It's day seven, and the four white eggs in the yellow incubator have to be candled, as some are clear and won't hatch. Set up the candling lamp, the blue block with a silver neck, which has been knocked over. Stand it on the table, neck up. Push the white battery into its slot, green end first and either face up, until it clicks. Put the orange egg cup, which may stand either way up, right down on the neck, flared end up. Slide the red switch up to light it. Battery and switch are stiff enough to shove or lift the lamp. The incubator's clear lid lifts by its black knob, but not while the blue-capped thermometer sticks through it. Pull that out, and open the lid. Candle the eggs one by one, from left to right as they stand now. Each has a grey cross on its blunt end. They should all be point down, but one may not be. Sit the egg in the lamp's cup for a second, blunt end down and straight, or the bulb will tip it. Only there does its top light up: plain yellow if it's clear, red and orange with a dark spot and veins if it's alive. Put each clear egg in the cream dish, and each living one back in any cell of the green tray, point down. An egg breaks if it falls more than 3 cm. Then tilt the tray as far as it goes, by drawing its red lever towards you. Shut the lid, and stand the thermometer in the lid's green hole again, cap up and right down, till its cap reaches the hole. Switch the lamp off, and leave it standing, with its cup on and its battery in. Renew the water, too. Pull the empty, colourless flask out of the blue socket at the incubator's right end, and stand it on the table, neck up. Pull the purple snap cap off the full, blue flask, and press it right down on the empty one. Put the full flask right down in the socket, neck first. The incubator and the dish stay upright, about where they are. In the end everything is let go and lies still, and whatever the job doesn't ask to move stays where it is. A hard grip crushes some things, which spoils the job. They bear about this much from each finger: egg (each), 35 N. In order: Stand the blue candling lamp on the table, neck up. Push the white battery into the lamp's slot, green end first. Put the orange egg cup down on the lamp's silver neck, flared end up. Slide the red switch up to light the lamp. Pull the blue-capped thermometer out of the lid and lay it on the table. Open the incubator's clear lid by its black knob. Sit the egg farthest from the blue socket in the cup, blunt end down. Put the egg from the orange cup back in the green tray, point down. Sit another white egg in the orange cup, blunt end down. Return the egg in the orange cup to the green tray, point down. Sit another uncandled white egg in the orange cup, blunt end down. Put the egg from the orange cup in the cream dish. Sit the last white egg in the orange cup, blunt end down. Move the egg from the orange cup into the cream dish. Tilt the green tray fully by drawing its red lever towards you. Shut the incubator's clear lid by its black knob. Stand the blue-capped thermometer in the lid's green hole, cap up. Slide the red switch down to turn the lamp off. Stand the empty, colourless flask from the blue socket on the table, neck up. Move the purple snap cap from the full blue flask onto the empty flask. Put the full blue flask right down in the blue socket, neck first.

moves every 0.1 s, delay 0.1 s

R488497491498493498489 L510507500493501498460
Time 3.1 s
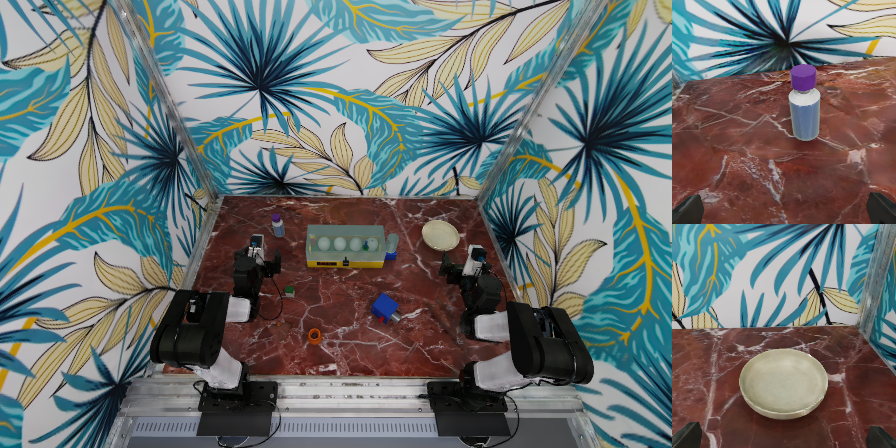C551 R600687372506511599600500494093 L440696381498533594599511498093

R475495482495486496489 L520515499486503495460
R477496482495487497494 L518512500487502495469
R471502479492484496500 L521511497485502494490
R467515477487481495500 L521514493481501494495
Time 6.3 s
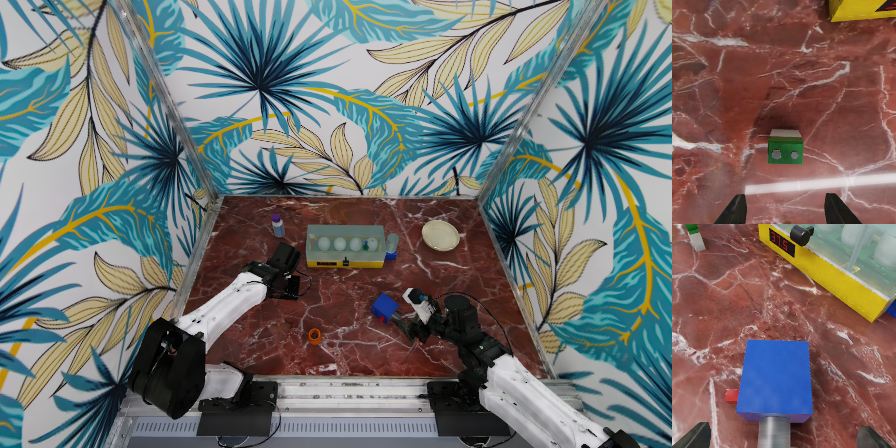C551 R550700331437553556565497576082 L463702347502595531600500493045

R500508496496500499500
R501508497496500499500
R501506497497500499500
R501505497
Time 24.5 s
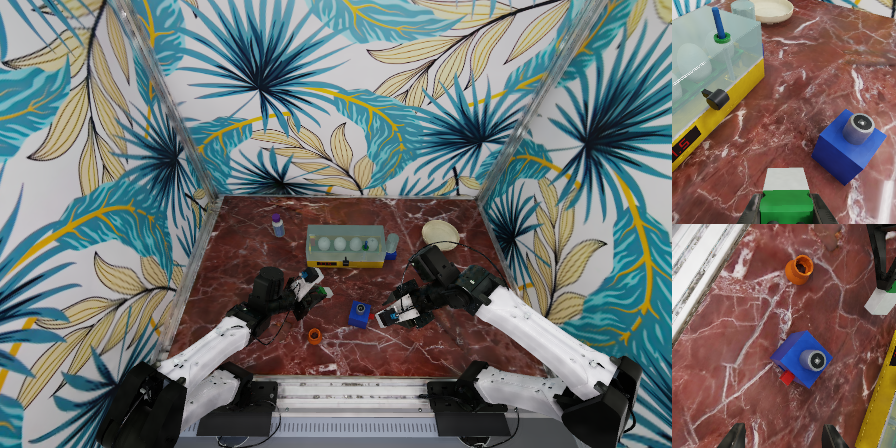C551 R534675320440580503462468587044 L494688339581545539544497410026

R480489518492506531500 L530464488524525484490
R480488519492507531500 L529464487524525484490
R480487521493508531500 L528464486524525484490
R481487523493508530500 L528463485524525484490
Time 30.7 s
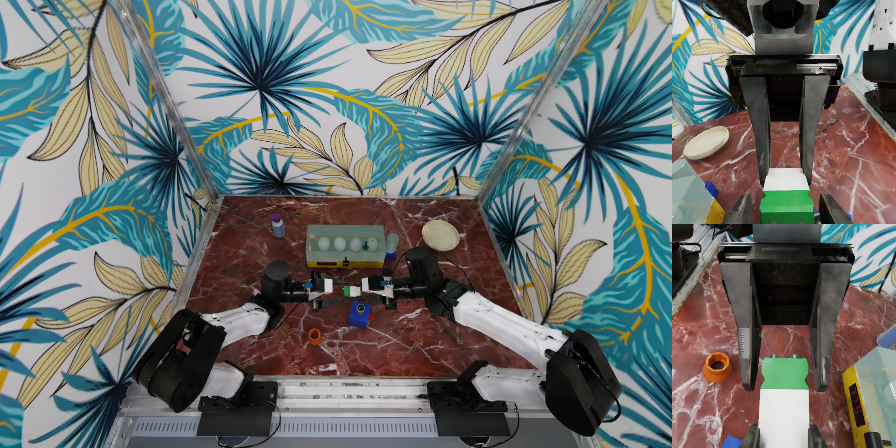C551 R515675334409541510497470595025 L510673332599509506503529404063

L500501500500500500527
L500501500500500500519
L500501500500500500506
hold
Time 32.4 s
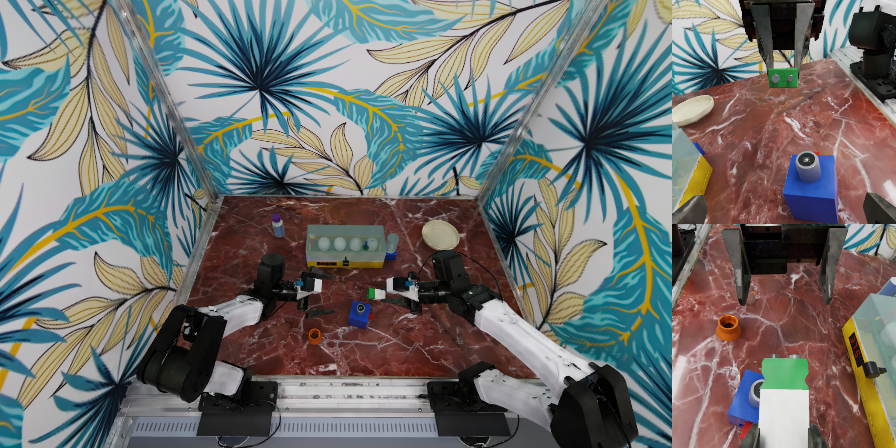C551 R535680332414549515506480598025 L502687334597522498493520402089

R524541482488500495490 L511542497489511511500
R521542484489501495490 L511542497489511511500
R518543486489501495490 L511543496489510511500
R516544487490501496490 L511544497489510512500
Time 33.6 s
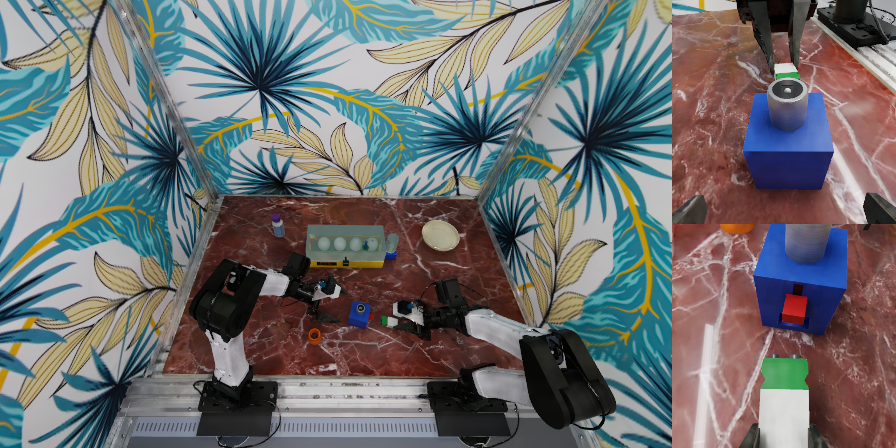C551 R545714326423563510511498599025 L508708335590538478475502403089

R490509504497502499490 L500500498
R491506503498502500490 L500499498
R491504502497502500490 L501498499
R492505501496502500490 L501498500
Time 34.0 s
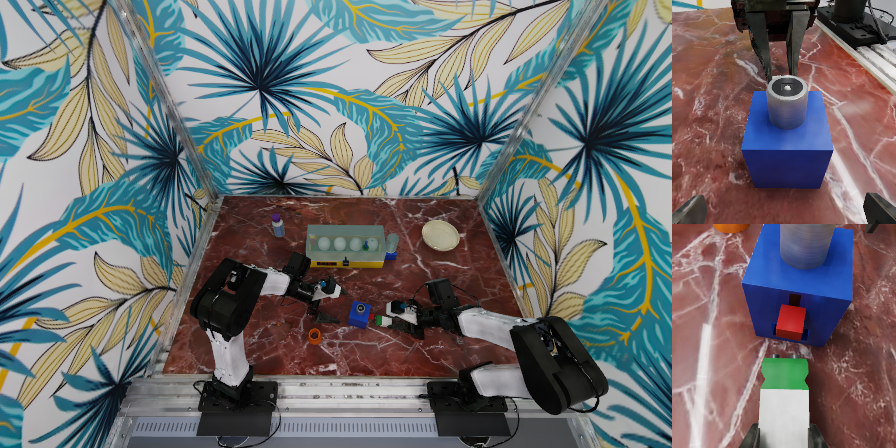C551 R541715327423563511512497599025 L507708334589539477475501403089

R492505501496502499490 L501498500
R492505501496502499490 L501498500
R495504501497501499490
R498503501497501500490
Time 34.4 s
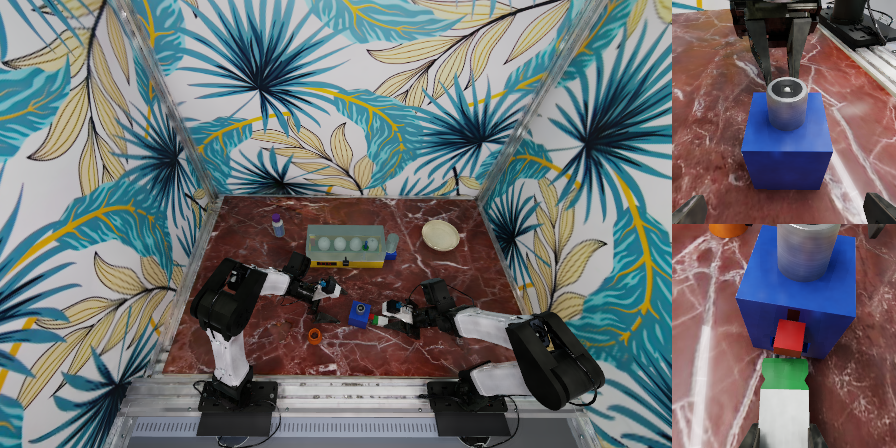C551 R539716328423563511512497599025 L508708334590538477475501403089

R499503500497501500490
R499503500497501500490
R500503499496501499490
R500504498496501499490
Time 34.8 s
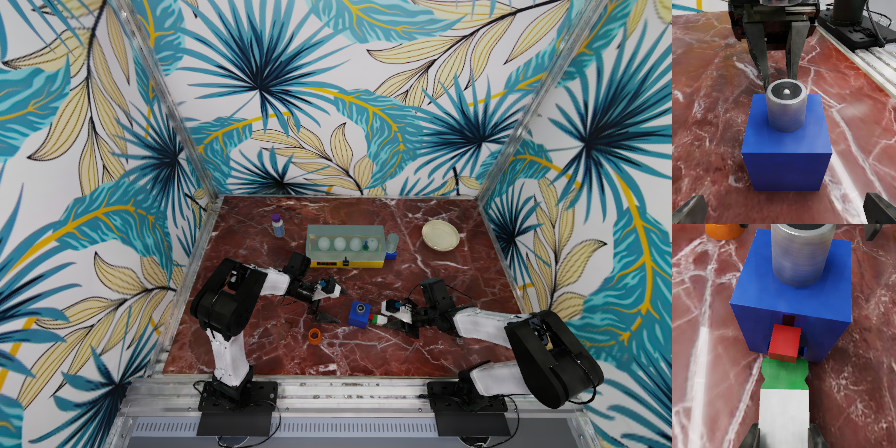C551 R539716328423563512513497599025 L508708334590538477475501403089

R500503498497500499490
hold
hold
hold
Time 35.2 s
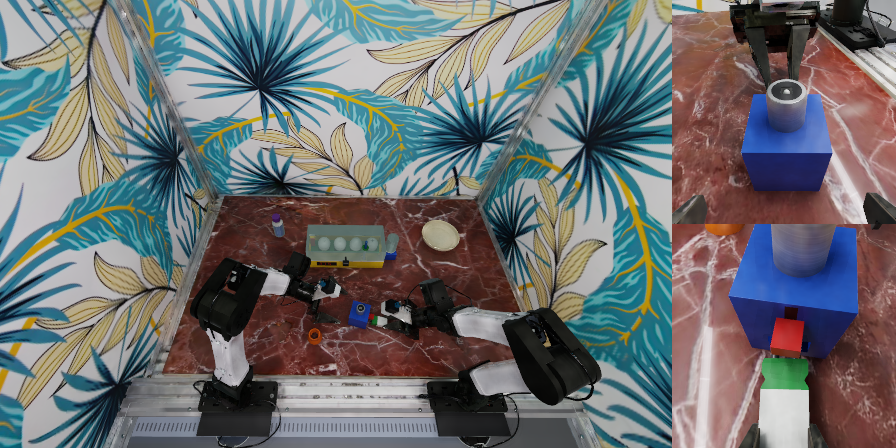C551 R539717327424564511513500599025 L508708334590538477475501403089

R499498501
hold
hold
hold
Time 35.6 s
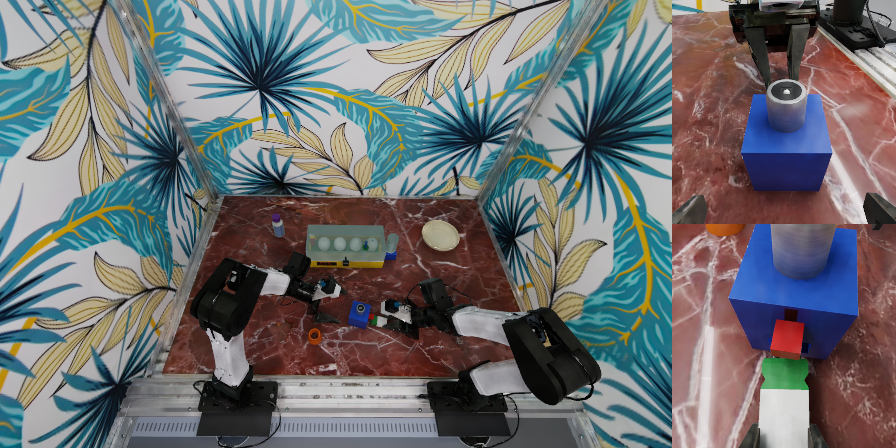C551 R539717328424564510513500599025 L508708334590538477475501403089

hold
L504502498
L508503497
L510505497
L510507497
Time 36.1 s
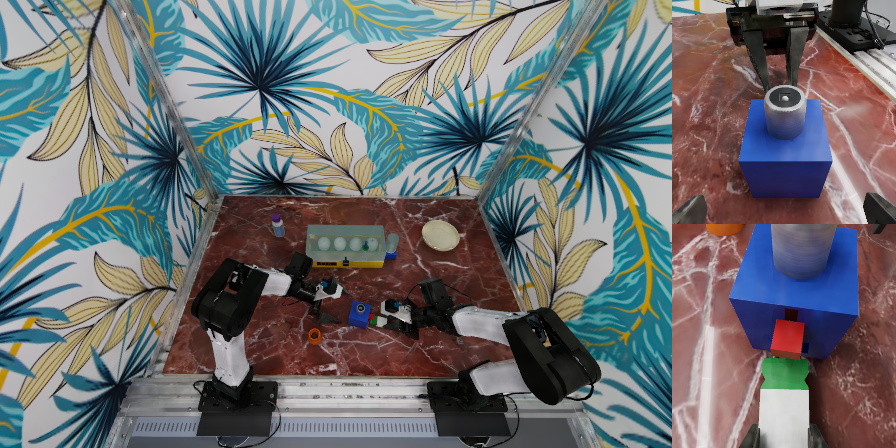C551 R539717328424564510513500599025 L510707334590537475473501404089

L509509497500499501500
L510509497
L510509498
L510510498501499502500
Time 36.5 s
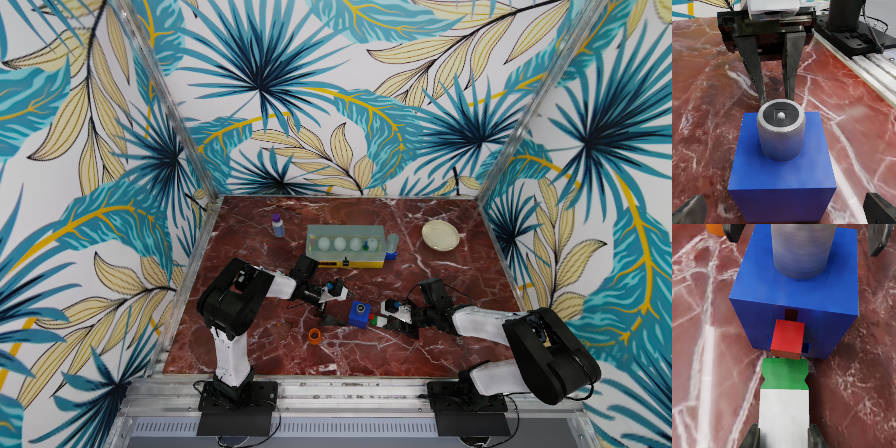C551 R539717328424564510513500599025 L514708332590536473471500404089

L505509501501498502500
L505509502501498502500
L505507502502497502500
L506508501502498502500
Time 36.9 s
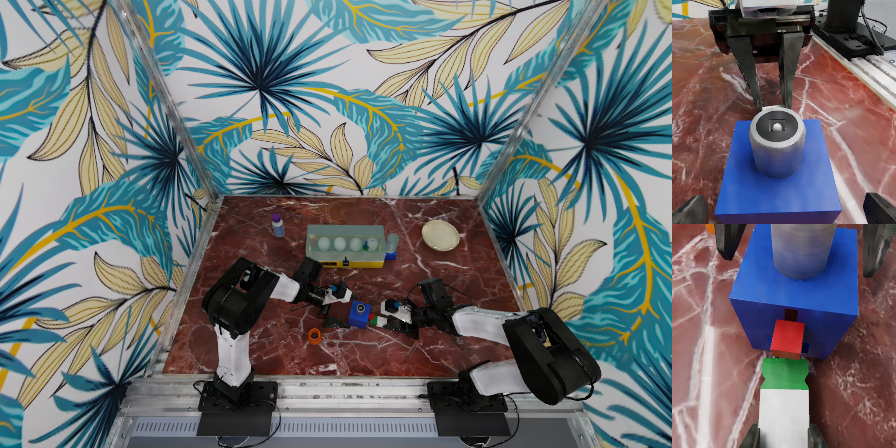C551 R539717328424564510513500599025 L516710331589535472471500404089

L506508501502498502500
L506509501501497503500
L506509502501497503500
L504507502502497502500
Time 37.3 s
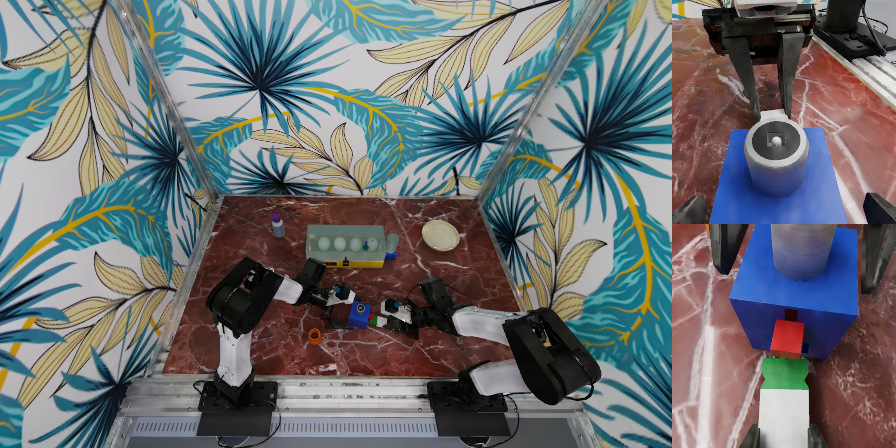C551 R539717328424564510513500599025 L519710330589535472470499405089

L501507503502497502500
L499506504502497502500
L498506503502497502500
L498506503502497502500
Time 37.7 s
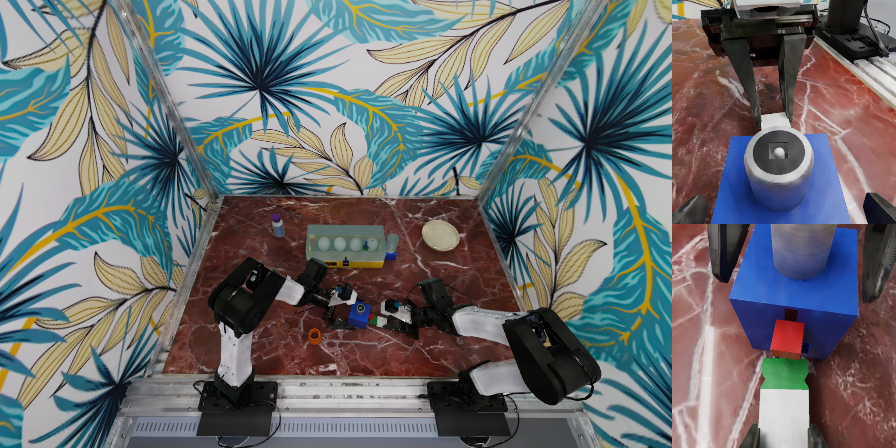C551 R539717328424564510513500599025 L520711330589535472470500405089

L498506503502497502500
L498505502501498502500
L498504502
L499502501
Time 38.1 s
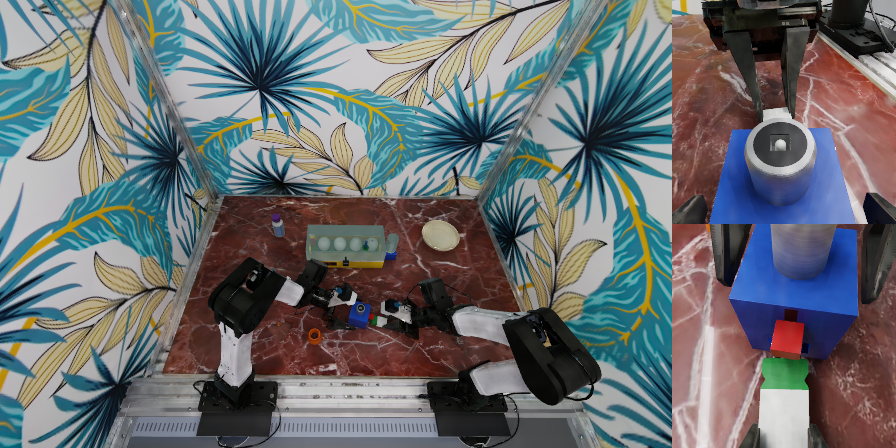C551 R539717328424564510513500599025 L519712330589537474472500404089

hold
hold
hold
hold
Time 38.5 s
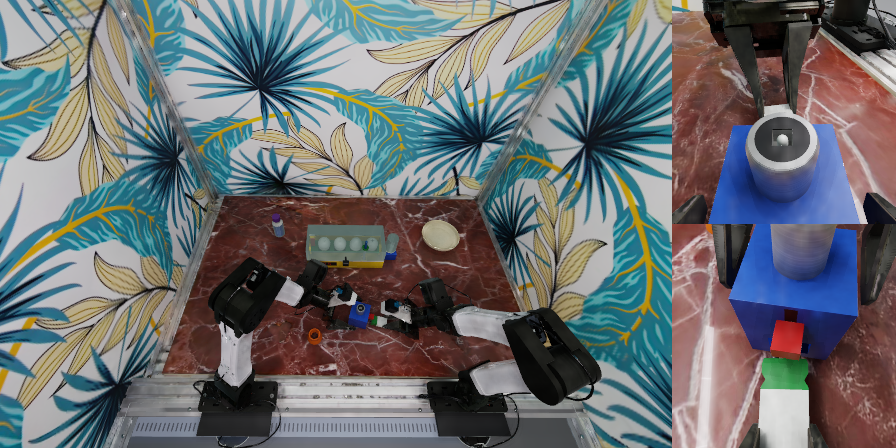C551 R539717328424564510513500599025 L519712331589537474472500404089

L500500500500500500491
L500500500500500500491
L500500500500500500482
L500500500500500500482
L500500500500500500482
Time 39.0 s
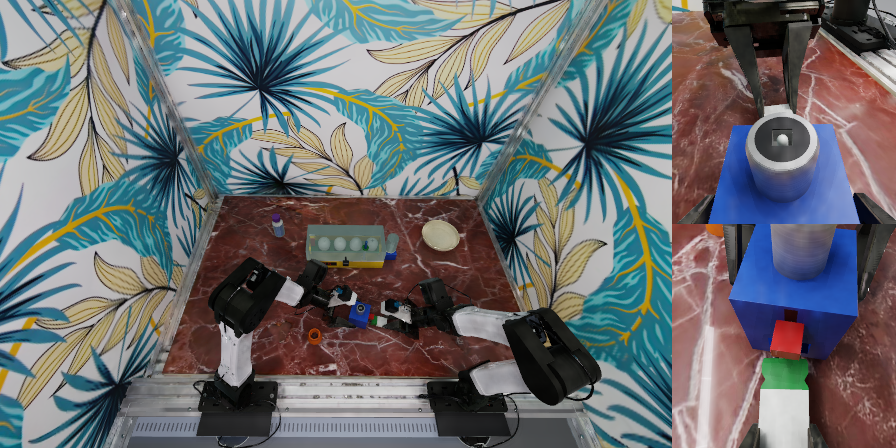C551 R539717328424564510513500599025 L519712331589537474472500404066

L500500500500500500482
L500500500500500500482
L500500499500500500482
L499500499500500500491
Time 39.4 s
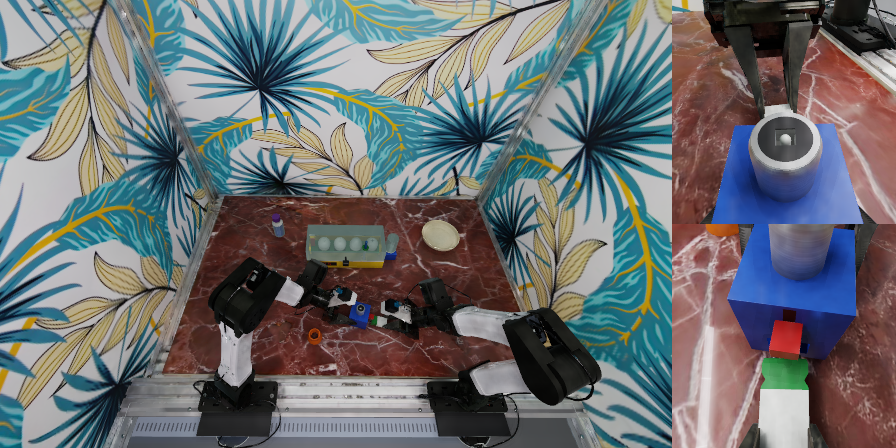C551 R539717328424564510513500599025 L519712331589537474472501404056

L500500500500500500491
L499500500500500500491
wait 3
R498500500
R496499501500501500490
R495499501
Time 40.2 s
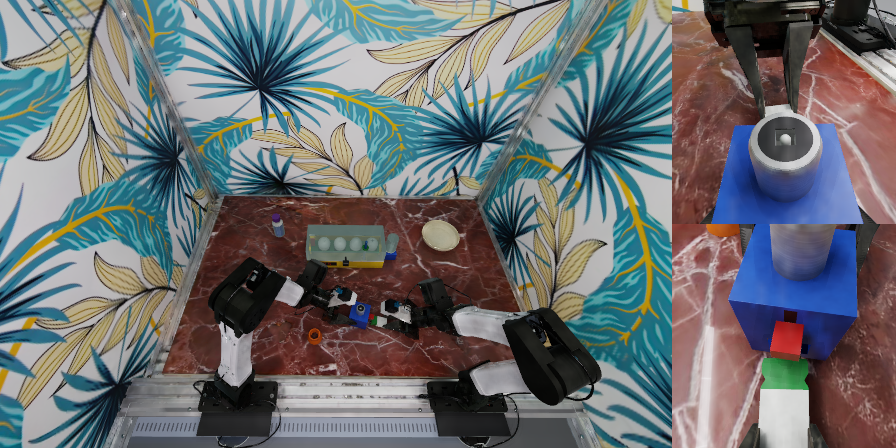C551 R538717327424564510512500599025 L519712331589537474472501404056

R495500503
R496500504
R497501505
R498501506
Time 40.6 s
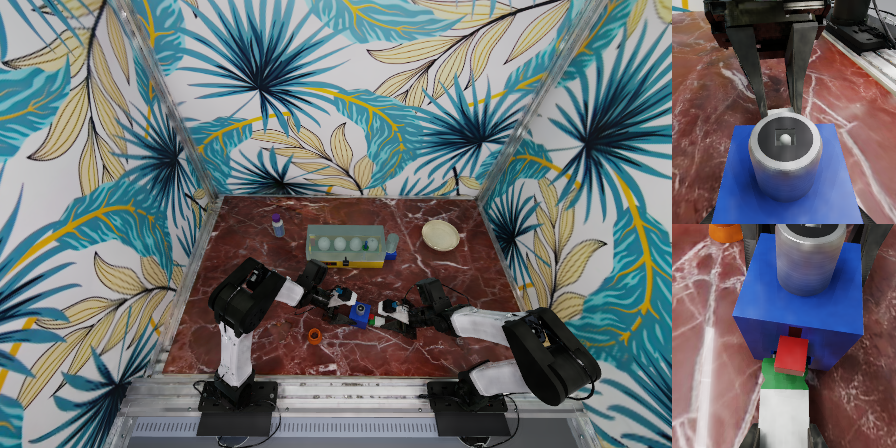C551 R537716327424564510513500599025 L519712331589537474472501404056

R498501508500503500490
R498501510
R499501510
R499501510
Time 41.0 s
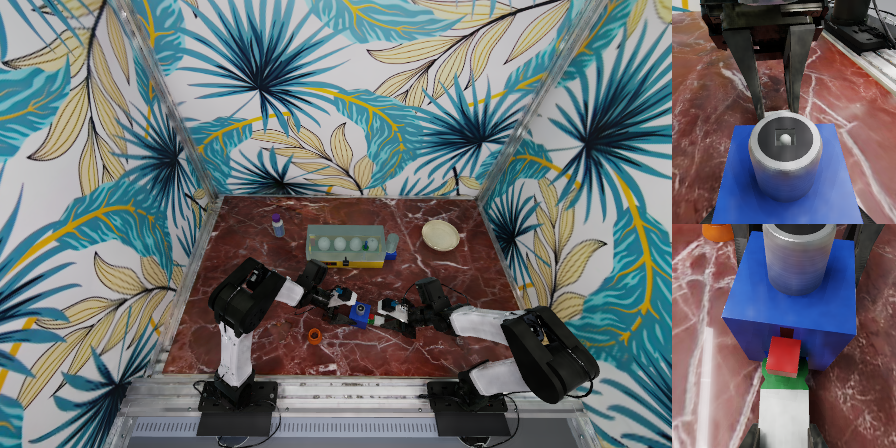C551 R537717328424564511514500599025 L519712331589537474472501404056

R500502509
R498502508
R497502507501500500490
R496502506
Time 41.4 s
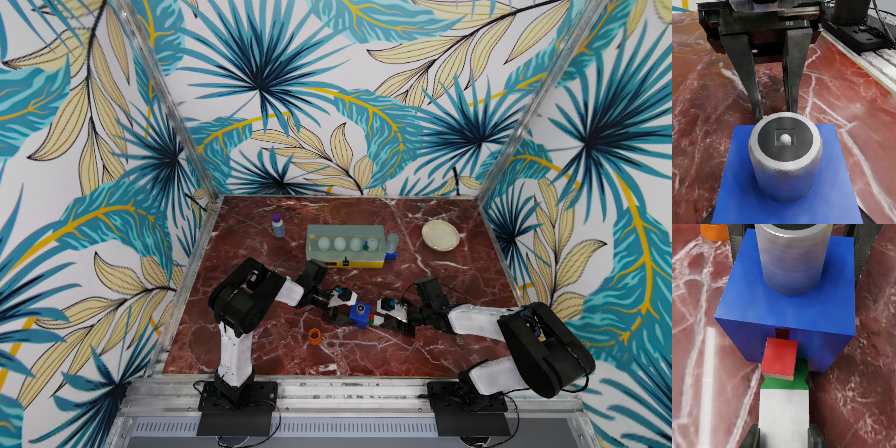C551 R536717328424564509514502599025 L519712331589537474472501404056

R496501507
R496500505502503498490
R496499504501505496490
R496498502500508493490
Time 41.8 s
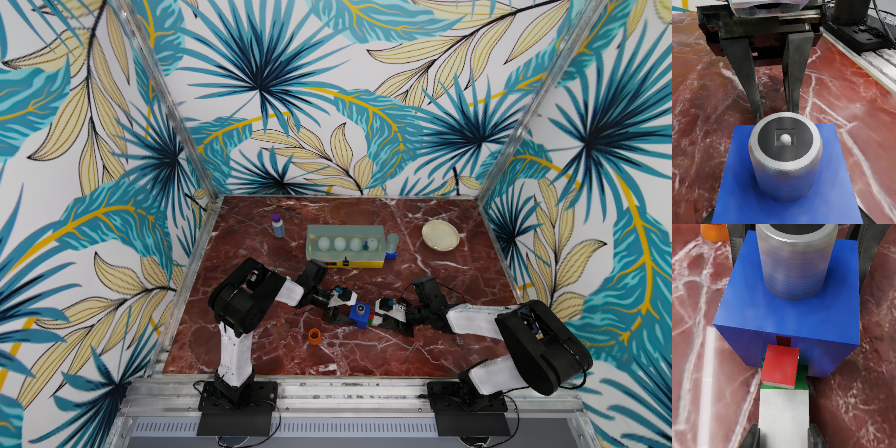C551 R535717329425565510513500599025 L519712331589537474472501404056

R497498500499510491490
R496497499497512491490
R495498499496512491490
R494498501497509494490
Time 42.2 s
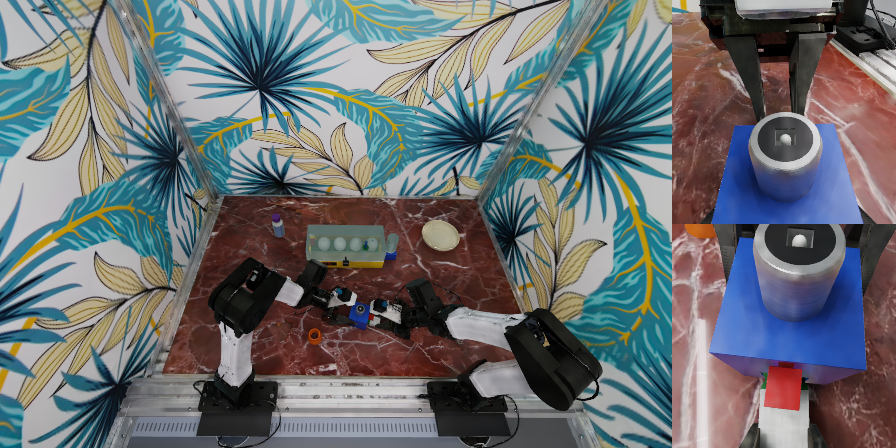C551 R533717328432572516521498598025 L519712330589537474471500404056

R493499503497506497490
R493500504498504499490
R491500505
R492500505
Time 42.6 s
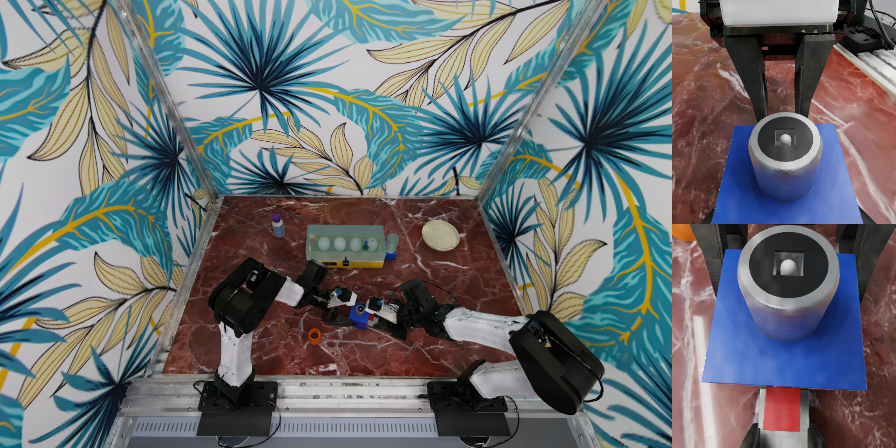C551 R532716328435574517525500597025 L519712330589537474471500404056

R491500505
R491500505
R490500505
R490500505
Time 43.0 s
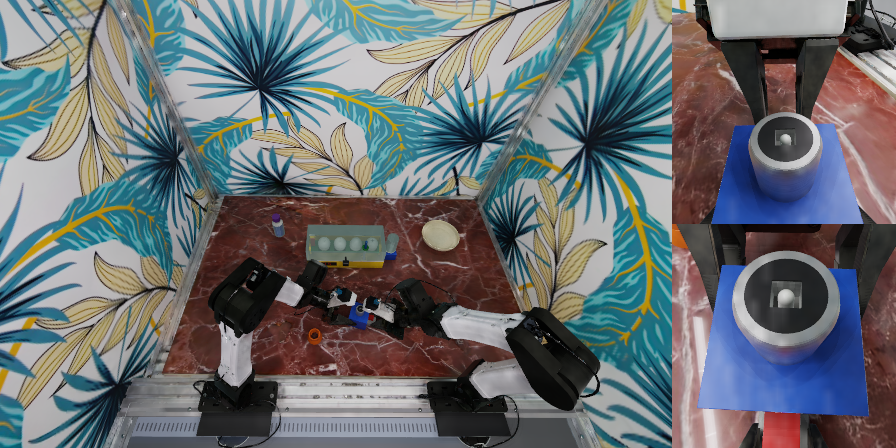C551 R530716328435575517525500597025 L519712330589537474471500404056

R493500505
R495500504
R495500504
R495500504
R495500504
R495500504
R495500504
R495500504
R495500504501501501519 L501500501500500500535
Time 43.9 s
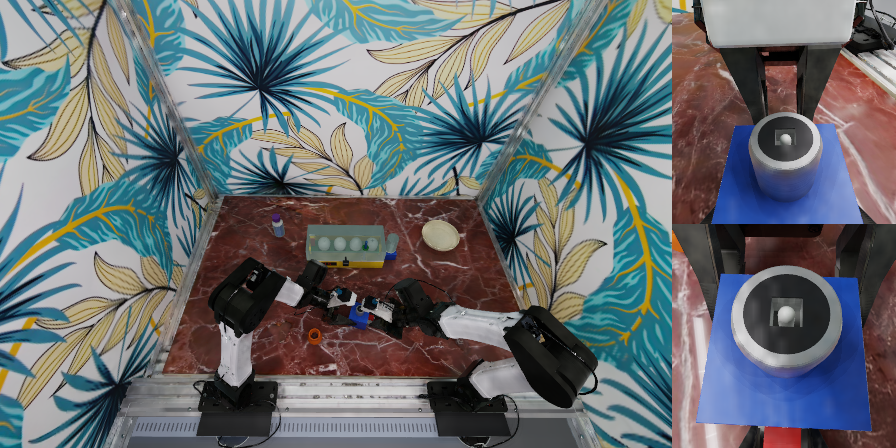C551 R529716328436575517526500597025 L519712330589537474471500404056

R495500504501501501519 L501500501500500500535
R496500505501501501514 L501498501501500499522
R499502504 L501496500
R501502502 L501496500
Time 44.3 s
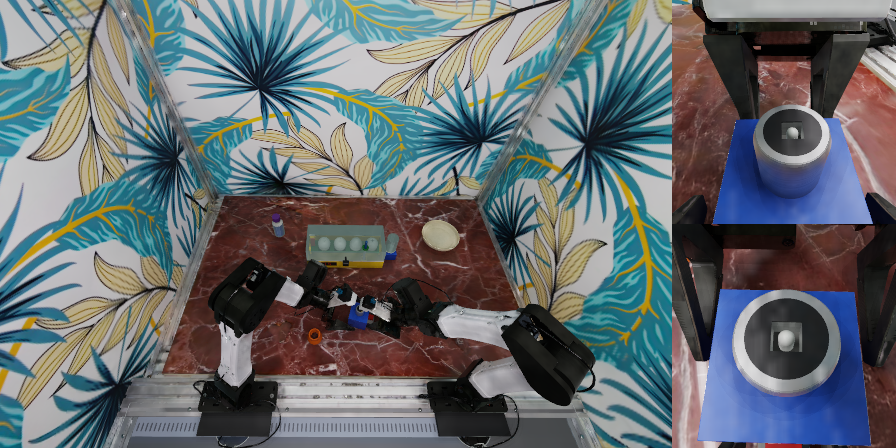C551 R528716329435574517525500597043 L519713331589539475473499404090

R501501502 L502496499
R509495500 L502496499
R517490498 L501497499
R522486493500500499500 L494495501
